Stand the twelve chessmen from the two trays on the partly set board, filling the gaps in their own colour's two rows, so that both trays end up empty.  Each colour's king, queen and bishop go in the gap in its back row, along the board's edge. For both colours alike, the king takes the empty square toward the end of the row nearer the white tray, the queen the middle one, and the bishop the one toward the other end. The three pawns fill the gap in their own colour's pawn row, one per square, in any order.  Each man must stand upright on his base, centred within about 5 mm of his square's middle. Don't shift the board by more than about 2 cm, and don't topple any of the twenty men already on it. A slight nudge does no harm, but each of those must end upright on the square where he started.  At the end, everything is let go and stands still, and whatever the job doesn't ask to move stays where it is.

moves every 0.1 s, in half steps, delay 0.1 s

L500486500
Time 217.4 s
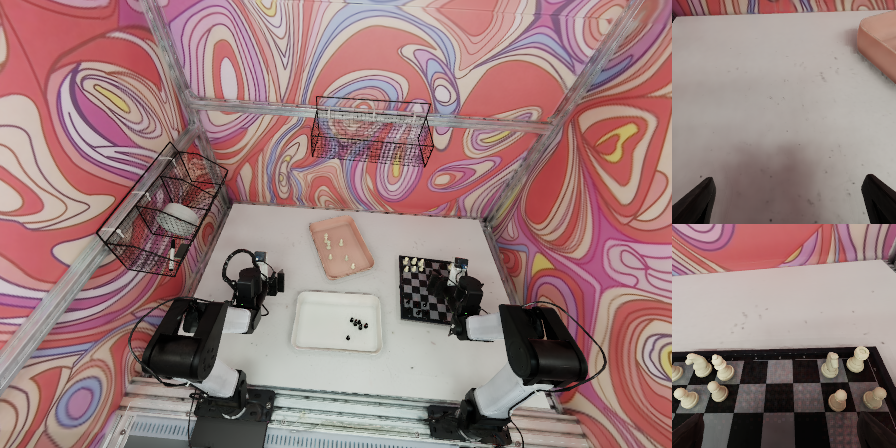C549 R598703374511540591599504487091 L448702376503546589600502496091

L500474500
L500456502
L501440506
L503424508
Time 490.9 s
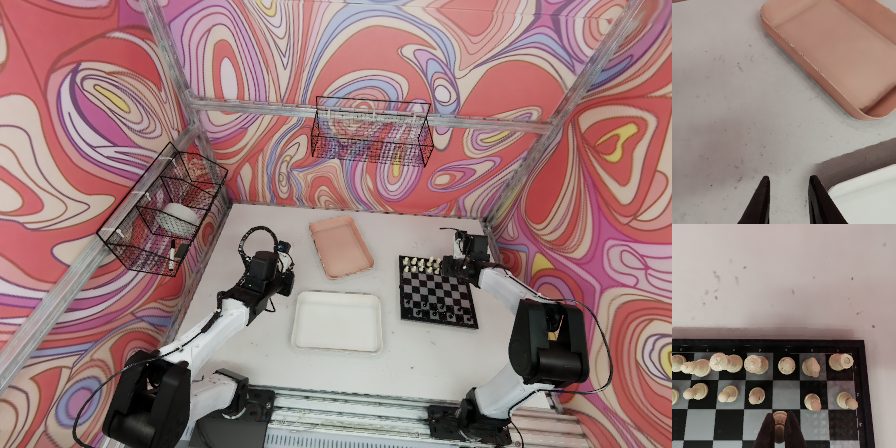C549 R603699378509579560599498487007 L468687365524565572595500469022

R503488506
R501488506
R500492504
hold
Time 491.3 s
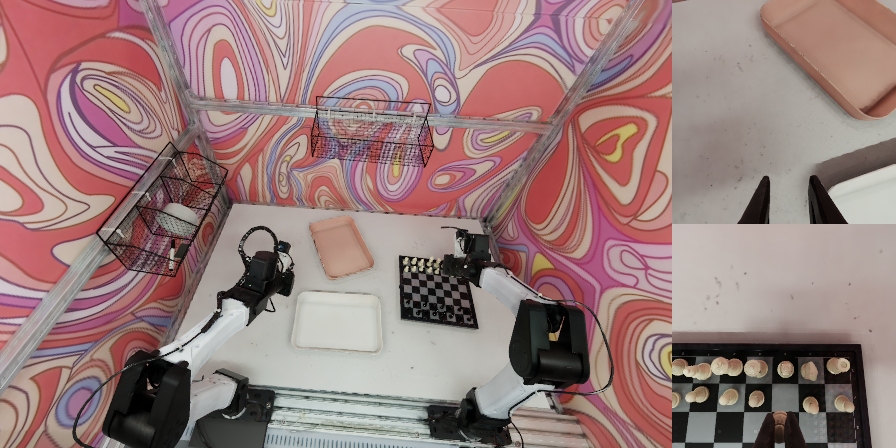C549 R603697379509578561599498487007 L468687365524565572595500469022

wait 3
R502514502
R504526504
R507544505
R507560505
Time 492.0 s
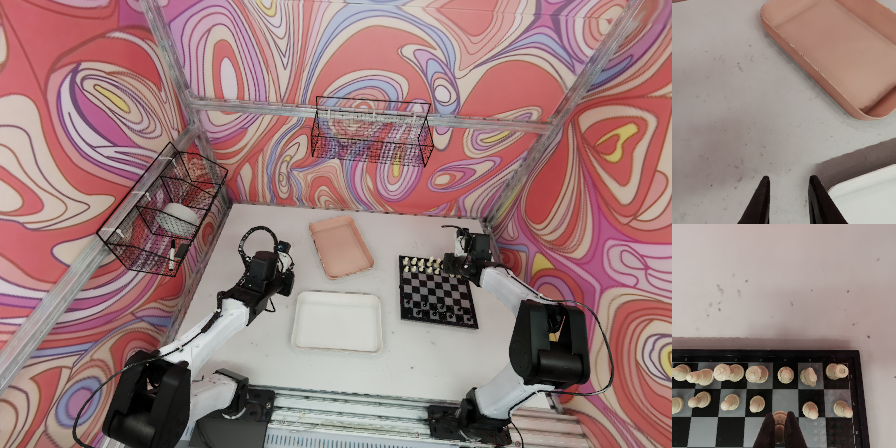C549 R603696381510577564599499487007 L468687365524565572595500469022

R504568498492500501500
R501576490488500501500
R501572486488500501500
R501570486490500501500
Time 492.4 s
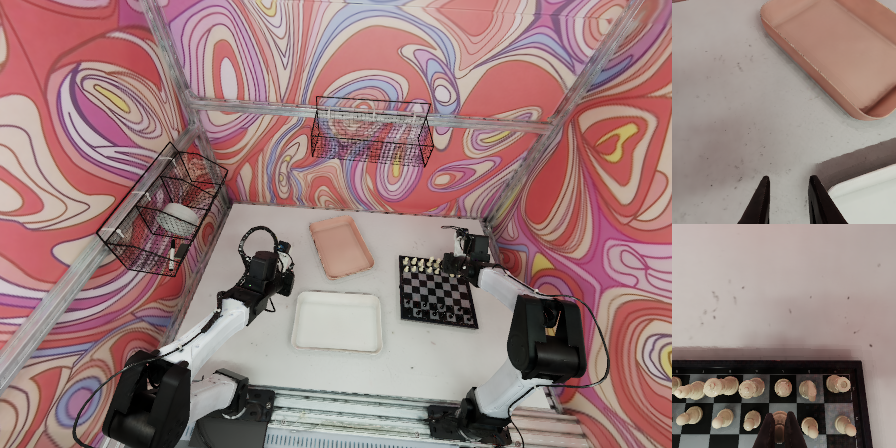C549 R604699383510575565599499487007 L468687365524565572595500469022

R499566484490500501500
R498566482488500501500
R498562482488500501500
R498564482488500501500
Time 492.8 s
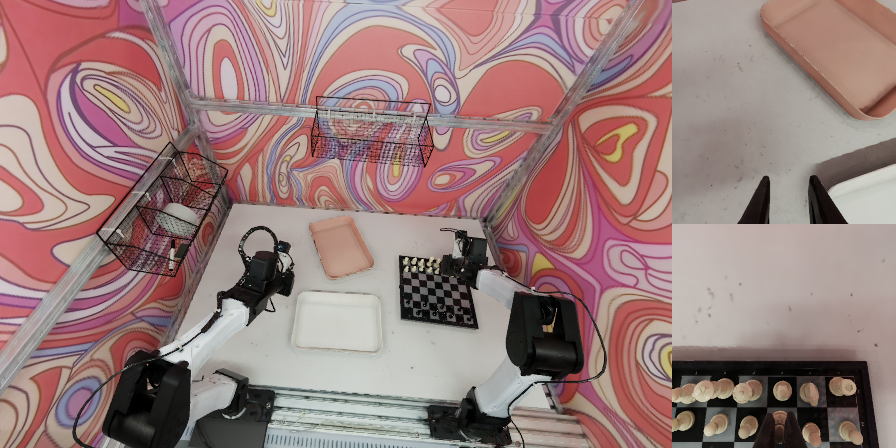C549 R604702383510575566599499487007 L468687365524565572595500469022

R498564480488500501500
R498564480488500501500
R498560480488500501500
R498554480488500501500
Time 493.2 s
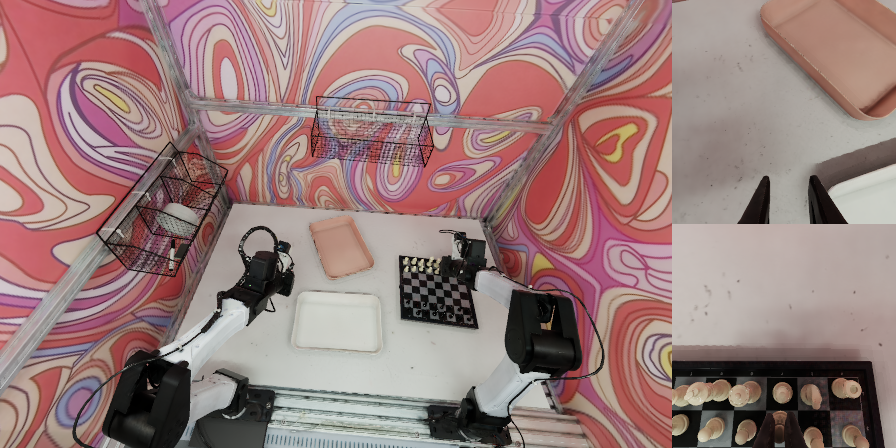C549 R605704383510575566599499487007 L468687365524565572595500469022

R498552480488500501500
R498552480488500501500
R498552478486500501500
R498554476486500501500
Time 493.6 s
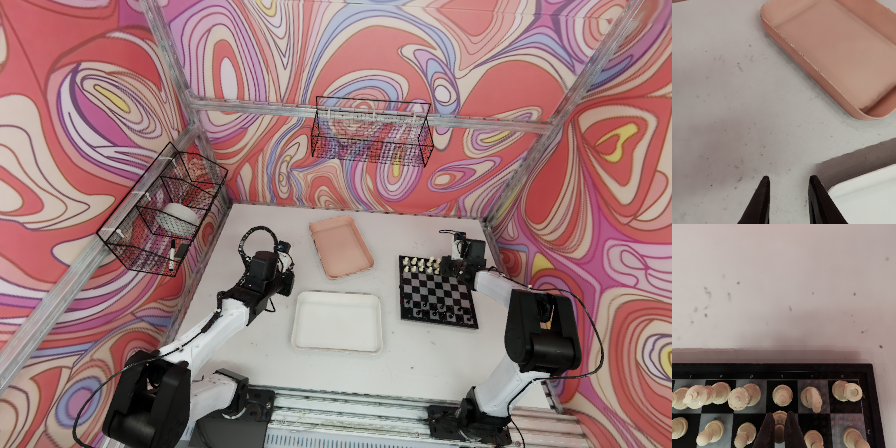C549 R605705384510574566599499487007 L468687365524565572595500469022

R498546478486500501500
R499526486492500501500
R500508496
hold
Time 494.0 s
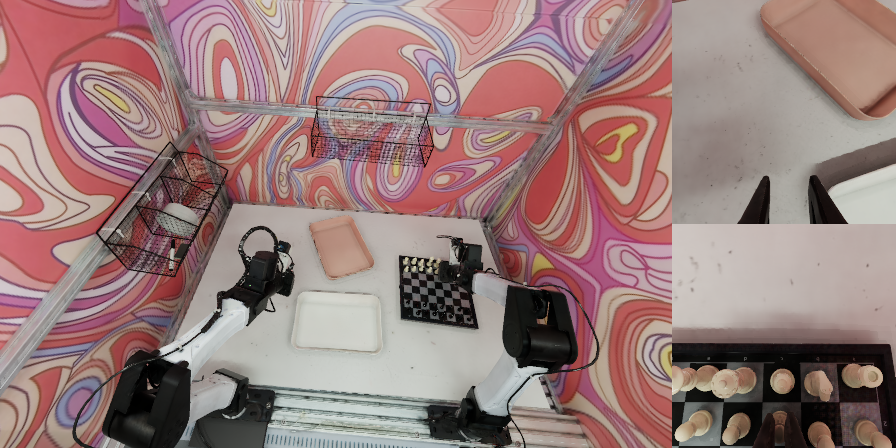C549 R604710381510578562599498487007 L468687365524565572595500469022

hold
R500502498500500500514
R500502498500500500510
R500500500500500500505
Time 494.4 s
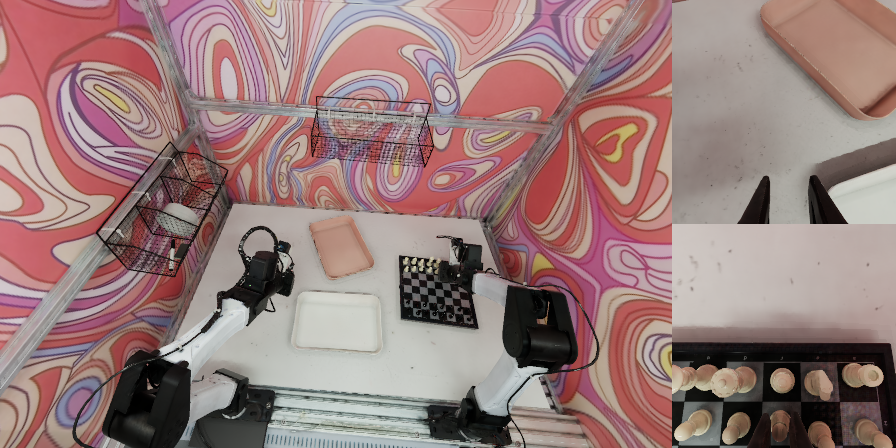C549 R604711381510578562599498487015 L468687365524565572595500469022

hold
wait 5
R502482502
R500468502
R500448502
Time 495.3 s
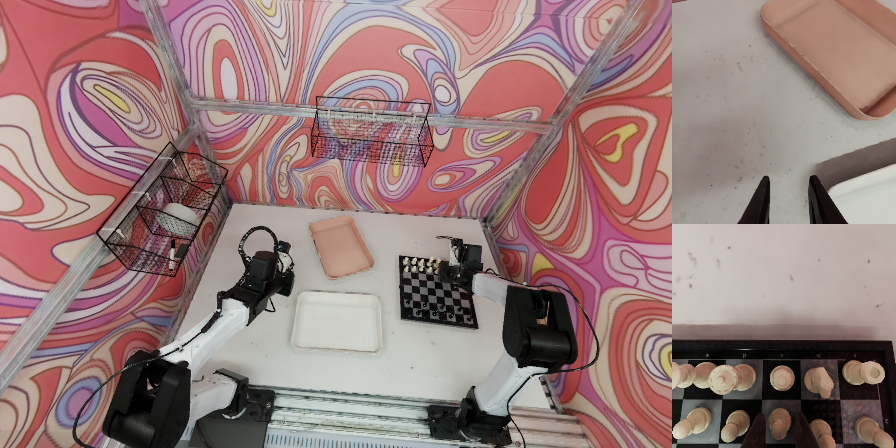C549 R604711380510579561599498487018 L468687365524565572595500469022

R500428504
R498396502504500500500
R496378496502498500500
R482378461490496501500
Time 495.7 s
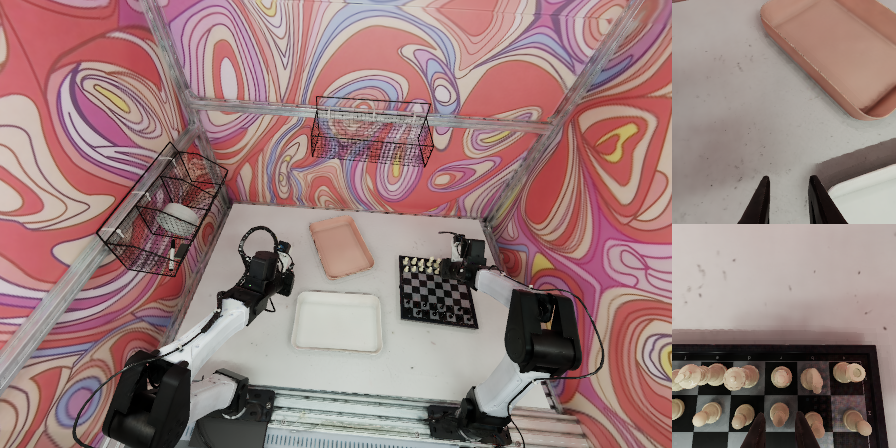C549 R604704381509579561599498487018 L468687365524565572595500469022

R469388429478492502500
R459418403470490503500
R456440396466490503500
R455462400464490503500
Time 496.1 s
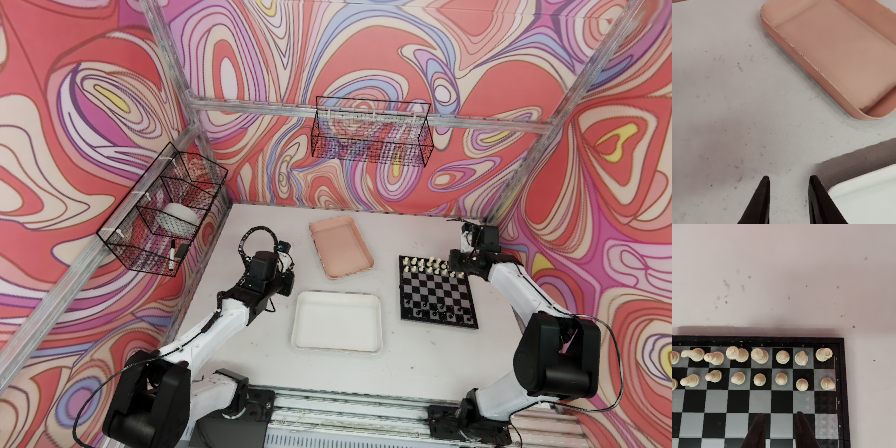C549 R603687374508582557599498488018 L468687365524565572595500469022

R457466406466490503500
R464464413470492503500
R467464421476492502500
R472466434480494502500
